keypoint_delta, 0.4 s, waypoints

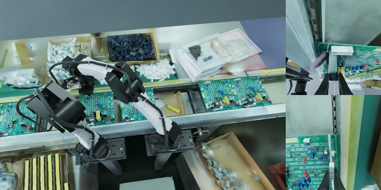R -279 837 481, -10 99 0, -8 0 100, 6. L -277 829 335, 50 85 16, -29 -2 96, 15. Camera 1106, 0 87 49, 100 -1 0

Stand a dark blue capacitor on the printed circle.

R501509503503499505504499492 L499504501505501484496501513
